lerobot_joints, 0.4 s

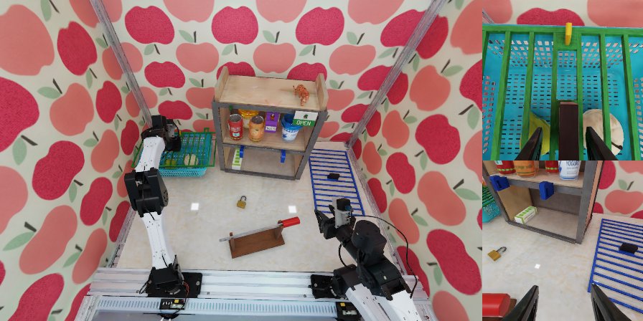R joints 21 16 26 -30 0 0, 214 -236 201, 90 28 -35, 29 -96 0, 54. L joints 11 130 121 -47 6 7, 569 401 135, 57 1 -82, 3 -100 1, 42. Camera -94 55 867, 62 1 -78, 2 -100 0
{"right_j1.pos": 20.5, "right_j2.pos": 15.5, "right_j3.pos": 25.6, "right_j4.pos": -30.0, "right_j5.pos": 0.0, "right_j6.pos": 0.0, "right_grip.pos": 58, "left_j1.pos": 10.8, "left_j2.pos": 130.0, "left_j3.pos": 120.9, "left_j4.pos": -46.5, "left_j5.pos": 5.8, "left_j6.pos": 6.9, "left_grip.pos": 45}

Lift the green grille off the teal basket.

{"right_j1.pos": 21.2, "right_j2.pos": 16.2, "right_j3.pos": 25.6, "right_j4.pos": -28.2, "right_j5.pos": 1.7, "right_j6.pos": 0.3, "right_grip.pos": 59, "left_j1.pos": 10.5, "left_j2.pos": 130.8, "left_j3.pos": 121.3, "left_j4.pos": -45.0, "left_j5.pos": 5.8, "left_j6.pos": 6.5, "left_grip.pos": 45}
